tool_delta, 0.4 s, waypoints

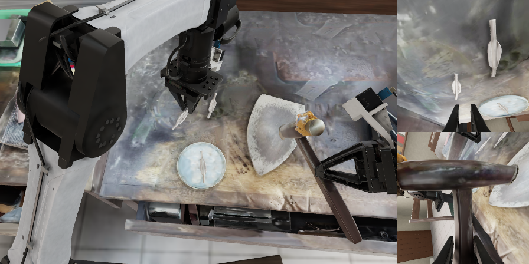R 184 453 136, -91 42 4, 39 81 44, 25. L -42 524 297, -15 96 -24, 86 0 -52, 16. Camera 570, -4 91 41, 100 4 0

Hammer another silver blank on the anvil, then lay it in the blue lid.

R500500500500500500475 L507489493502499504501
